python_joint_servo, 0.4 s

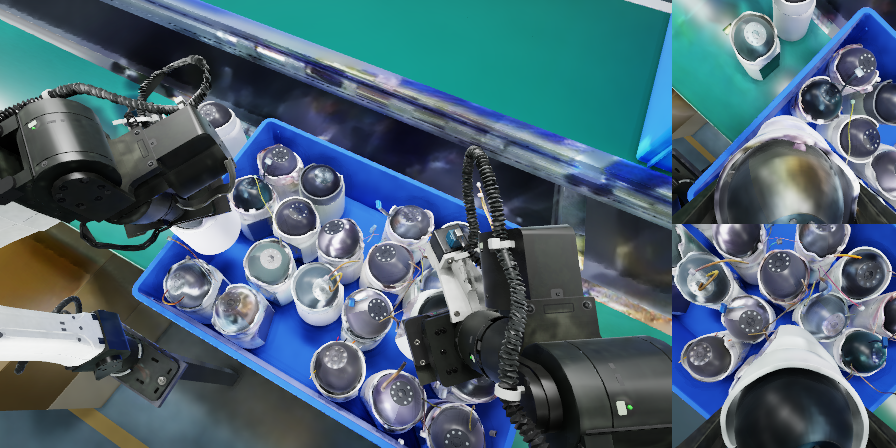R joints 32 86 99 -84 -3 -12, 253 -141 276, 24 21 -95, 70 -72 2, 84. L joints -32 80 91 -91 -25 -74, 242 245 271, 36 28 -89, 69 -72 6, 85. Camera 117 -60 735, 37 20 -90, 48 -88 0
right.servo_j([0.563, 1.504, 1.730, -1.472, -0.051, -0.204])
right.gripper.move(0.084)
left.servo_j([-0.555, 1.388, 1.581, -1.585, -0.440, -1.289])
left.gripper.move(0.085)

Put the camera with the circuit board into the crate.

right.servo_j([0.557, 1.499, 1.667, -1.447, -0.064, -0.206])
right.gripper.move(0.066)
left.servo_j([-0.546, 1.380, 1.519, -1.533, -0.440, -1.286])
left.gripper.move(0.066)
